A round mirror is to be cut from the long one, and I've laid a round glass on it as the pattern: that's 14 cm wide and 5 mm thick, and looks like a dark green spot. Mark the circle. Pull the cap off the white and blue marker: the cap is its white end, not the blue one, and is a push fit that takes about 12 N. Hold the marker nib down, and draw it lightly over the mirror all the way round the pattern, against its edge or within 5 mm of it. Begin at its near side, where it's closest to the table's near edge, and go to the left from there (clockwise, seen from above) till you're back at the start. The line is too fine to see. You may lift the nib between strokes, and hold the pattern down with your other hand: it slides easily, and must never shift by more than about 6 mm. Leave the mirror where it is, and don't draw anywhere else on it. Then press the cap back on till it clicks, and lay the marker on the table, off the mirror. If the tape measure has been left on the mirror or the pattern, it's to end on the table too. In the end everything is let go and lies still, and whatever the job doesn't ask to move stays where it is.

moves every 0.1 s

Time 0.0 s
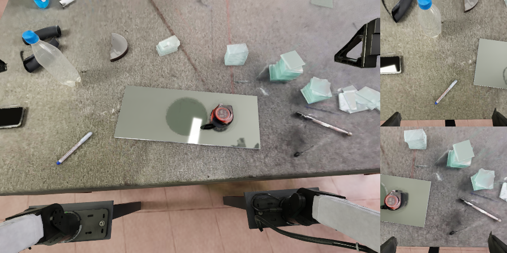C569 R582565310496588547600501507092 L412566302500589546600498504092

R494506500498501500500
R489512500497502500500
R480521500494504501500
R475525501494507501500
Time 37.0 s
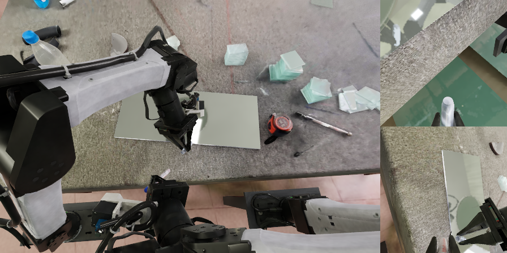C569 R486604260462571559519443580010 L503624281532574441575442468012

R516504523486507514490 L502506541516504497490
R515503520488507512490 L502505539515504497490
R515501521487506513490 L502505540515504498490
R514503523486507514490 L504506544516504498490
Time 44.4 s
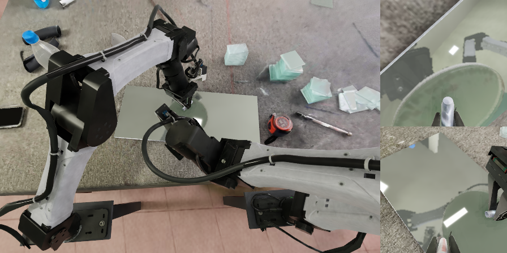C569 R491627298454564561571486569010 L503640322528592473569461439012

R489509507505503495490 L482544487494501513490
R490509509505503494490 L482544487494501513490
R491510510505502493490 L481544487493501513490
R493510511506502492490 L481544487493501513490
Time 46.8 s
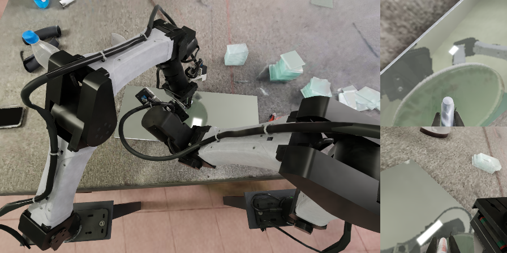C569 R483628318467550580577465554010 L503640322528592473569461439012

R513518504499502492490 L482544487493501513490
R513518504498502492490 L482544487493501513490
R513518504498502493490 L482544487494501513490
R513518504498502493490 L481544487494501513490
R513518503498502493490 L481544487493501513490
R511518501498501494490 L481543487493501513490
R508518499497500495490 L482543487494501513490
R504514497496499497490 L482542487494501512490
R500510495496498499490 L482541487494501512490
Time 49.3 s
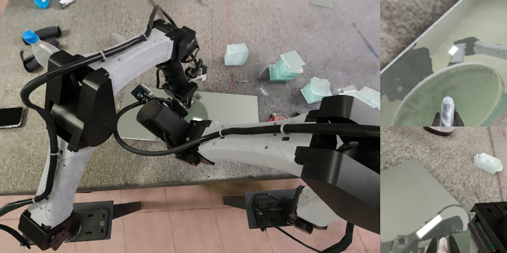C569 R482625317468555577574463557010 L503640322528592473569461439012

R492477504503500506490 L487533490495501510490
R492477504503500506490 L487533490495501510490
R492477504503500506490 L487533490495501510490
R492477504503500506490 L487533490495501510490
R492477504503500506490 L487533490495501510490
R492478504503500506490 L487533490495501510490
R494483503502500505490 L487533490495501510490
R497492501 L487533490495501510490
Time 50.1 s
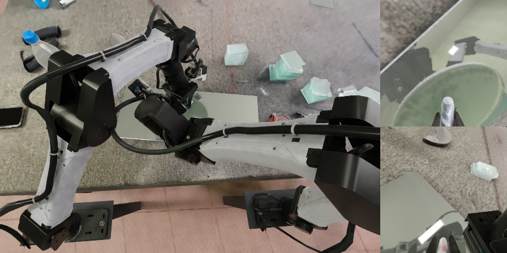C569 R481620318465551579575465556010 L503640322528592473569461439012

R499497500 L487533490495501510490
R499498500 L487533490495501510490
R499498500 L487533490495501510490
R499498500 L487533490495501510490
R499498500 L487533490495501510490
R499498500 L487533490495501510490
R499498500 L488530491495501509490
R499498500 L489528491496501508490
R499498500 L491521493497501506490
L494515494497501504490
L497507496498501502490
R499500499 L500499498499501500490
R499499496 L503491500500500497490
R499498494 L506482504501500495490
R503492486499498500490 L499474510501496492490
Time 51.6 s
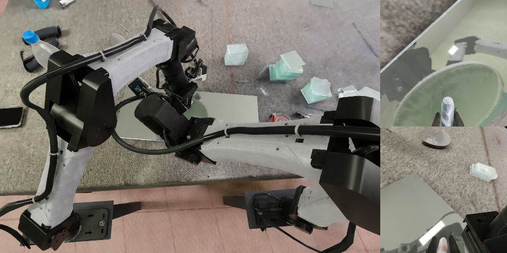C569 R481619318465550579576467555010 L503640322529592473569460440012

R507488480499497500490 L494465519502493489490
R511484474498495500490 L483461524502488487490
R515488470496493498490 L477456525503486486490
R516497473495493497490 L480456518502487487490
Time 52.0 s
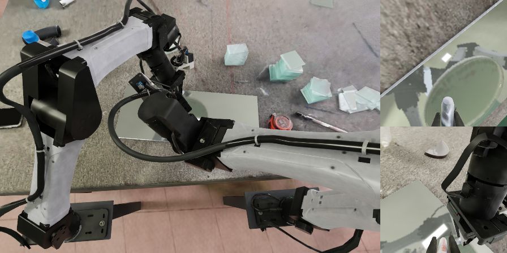C569 R483607313460548578576470557010 L495634329540589477573455448012

R513497477494492498490 L478456510501485487490
R513498480493491498490 L476458504499482486490
R511499488491490499490 L474457496498479485490
R509500495491489500490 L474455492498478484490
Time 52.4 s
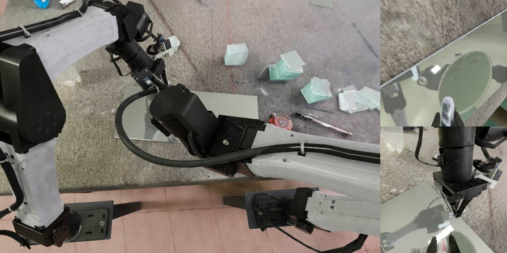C569 R486600309453550573573476564010 L484626331553584487576447462011

R507505505489490499490 L480456483498478484490
R503506509489489500490 L485460478497478484490
R496504514489489502490 L491465474496478484490
R492503516489488504490 L495470472495477484490
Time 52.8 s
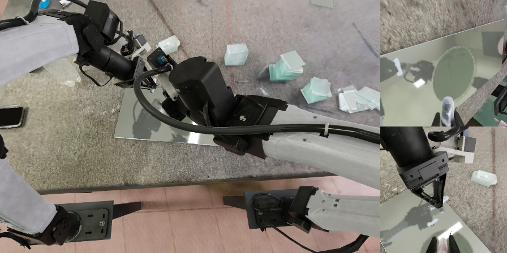C569 R490597315447554565571485569010 L477618326565576503574437478011

R490510516487488503490 L500475470495477484490
R489521516485488502490 L504480469494477484490
R489530513484488502490 L511487471493477484490
R489532512484488503490 L516493473491477484490
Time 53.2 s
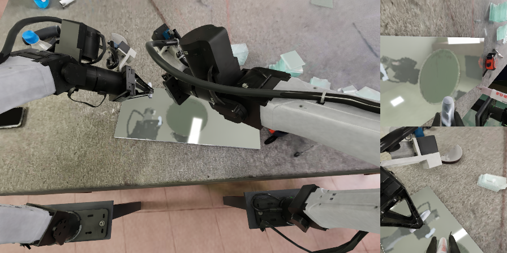C569 R489598323440558556567498574010 L477615320573565522567426492011

R489535507482489504490 L524502475489477484490
R490537504481490505490 L530509478489477485490
R491539497481491505490 L532517486488477487490
R492540493481492505490 L532523493488477489490
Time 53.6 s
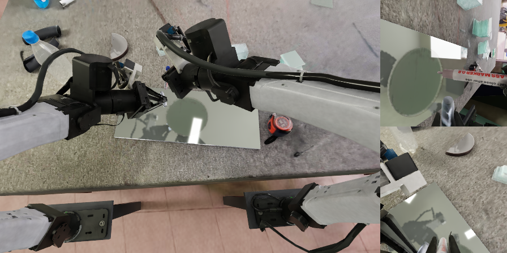C569 R487605327433561543562513578010 L488617315578551536554416503011

R492534492485493504490 L524521498489479492490
R494533490486494504490 L520531500487481495490
R496534489487495503490 L517531504489483496490
R498537488487496501490 L516529505491485497490
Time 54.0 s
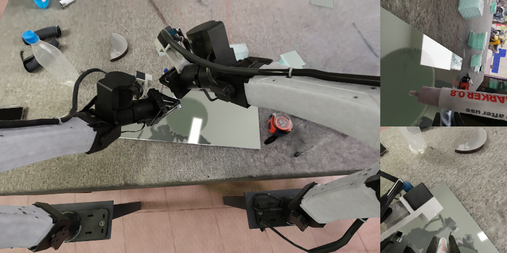C569 R485608326428559535557523579010 L496623316576547545545412516011

R501540487487496499490 L512524502493488498490
R503542486488497498490 L506521500494491500490
R504542487489497497490 L502519498494493501490
R505542487490497497490 L501518497495494502490
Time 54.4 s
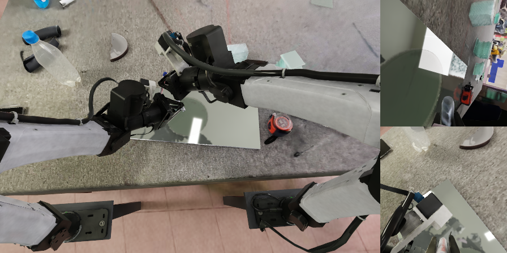C569 R484611325426559532555528578010 L498629316572549549543413524011

R505541488491498497490 L502516496496496501490
R506540488491498496490 L502515496496497501490
R506537489491498495490 L502512496496498501490
R505536489492498496490 L501511495497498502490
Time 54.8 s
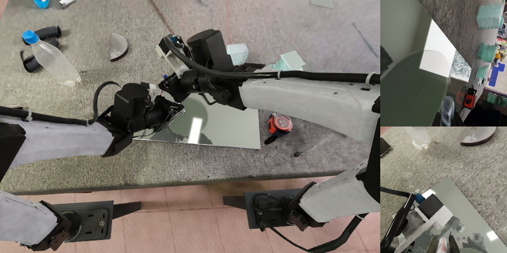C569 R484613325425559531555530578010 L498632316571551549543414527011

R505537490492498496490 L501510494497499502490
R506538489492498495490 L500512494497499502490
R506537489492498495490 L500511494497499502490
R506534489493498495490 L500509495497499502490
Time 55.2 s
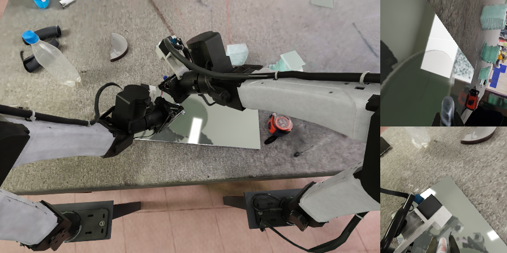C569 R484614325425559530555530578010 L498633316570552549544415528011

R506533490493498496490 L501506496
R506533490493498496490 L502506495
R506533489493498495490 L502505495
R506533489493498495490 L502506495
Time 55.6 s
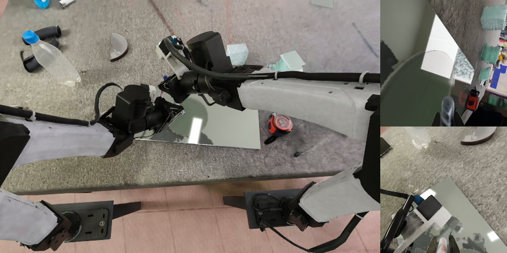C569 R484614325425558530555530578010 L498634316569552550544415528012

R506533489493498495490 L502505495
R506533489492499495490 L502505495
R506533489493499495490 L502505495
R506533489493498495490 L502505495
R506533489493498495490 L502505495
R506532489493498495490 L501505497
R506532489493498495490 L500504498
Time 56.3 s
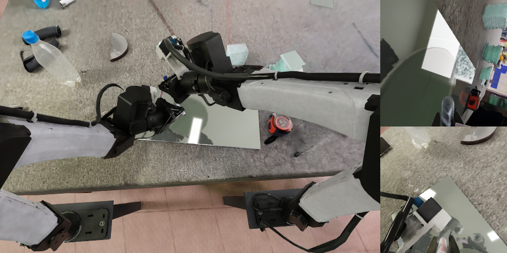C569 R484614325425558530555530578010 L498634315569553549544415529012

R506532489493498495490 L499503499
R506532489493498495490 L499503499
R506532490493498495490 L500503499
R505527491494499496490 L500502499
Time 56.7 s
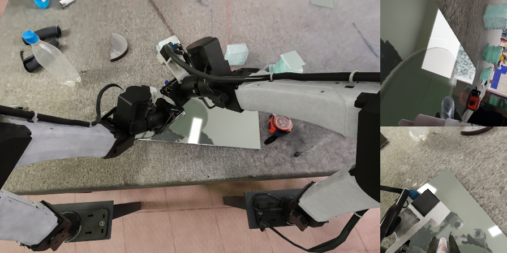C569 R485619324426561528555532577010 L498634315569553549544415529012

R503516494496499498490 L500502499
R502509496 L500502499
R502508496 L500502499
R502508496 L500502499
R502508497 L500502499
R502508497 L500502499
R502508497 L500502499
R502508497
R502508497
R504511496 L499506496498500500490
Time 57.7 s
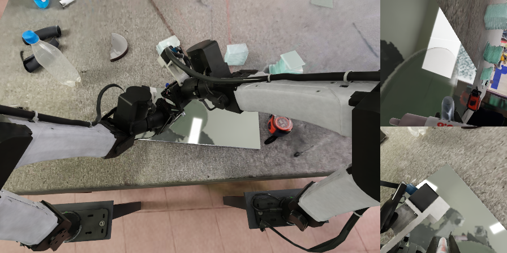C569 R485621323426563526555533577010 L498635315569554549545416530012

R506513495498499498490 L497510493497500501490
R503514497 L495513492496500502490
R499515499 L495513494496500502490
R499516499 L495512495497499502490
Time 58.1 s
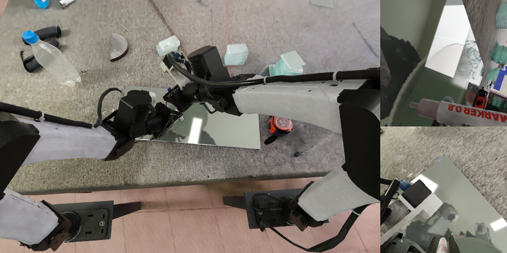C569 R486626322427564525556533576010 L497639312567557547547418533012

R501516497 L494513494496499503490
R503513496 L492516493496499504490
R503510496500500499490 L489522490494499505490
R506514496499500497490 L486529486492498507490
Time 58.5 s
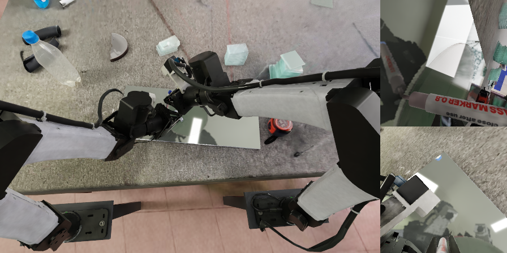C569 R487628322426563525555534577010 L497639312567558547547418534012

R510518496498501495490 L482536483490498509490
R514522498498502493490 L479540480489497510490
R517526500498503491490 L477545477487497512490
R519527503499504490490 L477544478488497512490
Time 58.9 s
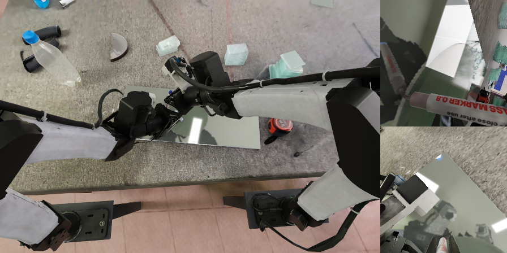C569 R487628322426562525555534577010 L497639312567558547547418534012

R520527506500505489490 L478543479488497511490
R521527509501507489490 L478543480488497511490
R521527512501508489490 L478542480488497511490
R522527513501509489490 L478542480488497511490
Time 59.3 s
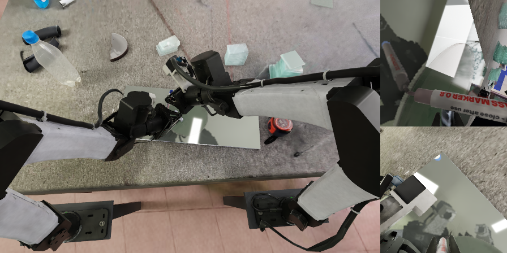C569 R487628322426562525555534576010 L497639312567558547547418534012

R523527515501509489490 L478542480488497511490
R524528517501510489490 L478542480488497511490
R523528515501510489490 L478542480488497511490
R524529515500510489490 L478542480488497511490
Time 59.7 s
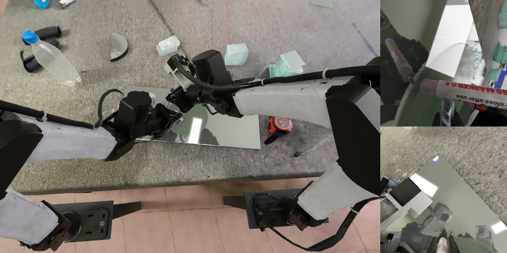C569 R488628324426562527556534576010 L497639312567558547547418534012

R524529515500510489490 L478542480488497511490
R524529514500510488490 L478542480488497511490
R523529513500510488490 L478542480488497511490
R523529512500509488490 L478542480488497511490
R523528512500509488490 L478543479488497511490
R523529512500509488490 L478543480488497511490
R523528512500509488490 L478542480488497511490
R523529512500509488490 L478542480488497511490
R523528512500509488490 L478542480488497511490
R523524520500511488490 L478543479488497511490
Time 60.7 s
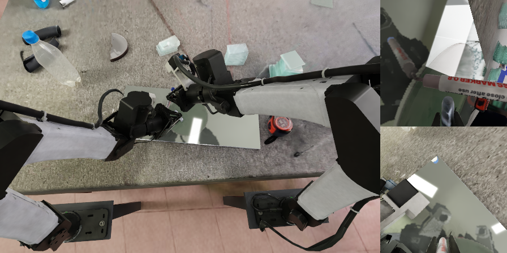C569 R488628325426561527556535575010 L497639312567558547547418534012

R523520528500512488490 L477544479488497512490
R526520530500514489490 L477545478487497512490
R528521527500513490490 L476546478487497512490
R529522520499512490490 L476546477487497512490
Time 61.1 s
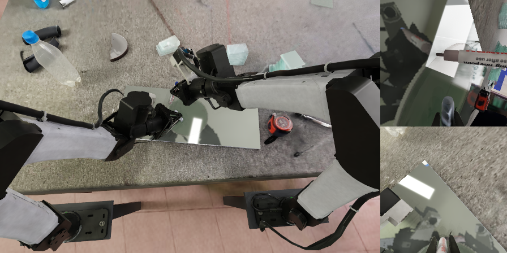C569 R492628330429563532562534571010 L497639312567558547547418534012

R530523517499512490490 L475547477487497513490
R531522515499512491490 L475547477487497513490
R533522512499512491490 L475547477487497512490
R535520511499512491490 L475547477487497512490
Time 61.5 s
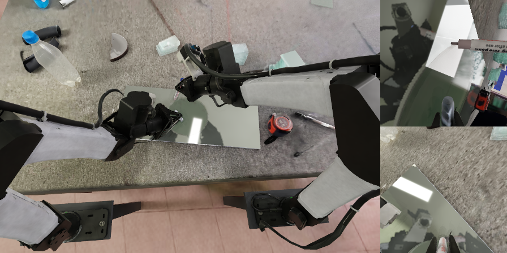C569 R496628334430562535565535567010 L497639312567558547547418534012

R535518508499511491490 L475547477487497512490
R536517506499511492490 L475547477487497512490
R535515504499511492490 L475547477487497512490
R534516501498511492490 L475547477487497513490
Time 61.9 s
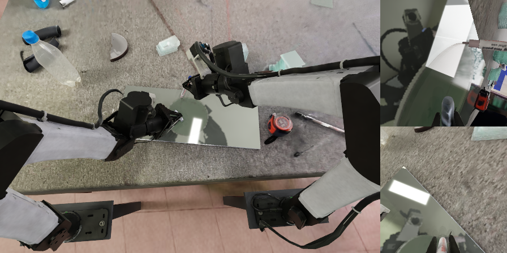C569 R502628336433562540569535563010 L497639312567557547547418534012

R532516499498510493490 L475547477487497513490
R532516496497510494490 L475547477487497513490
R531516493497510494490 L475547477487497513490
R530516491496509494490 L475547477487497513490
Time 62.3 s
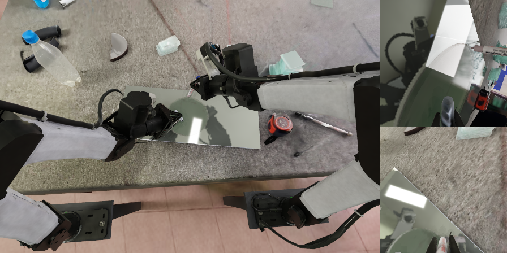C569 R508628336435562545574535558010 L497639312567557547547418534012

R529516489496509494490 L475547477487497513490
R527515486496508495490 L475547477487497513490
R526515484496508495490 L475547477487497513490
R524515483495508496490 L475547477487496513490
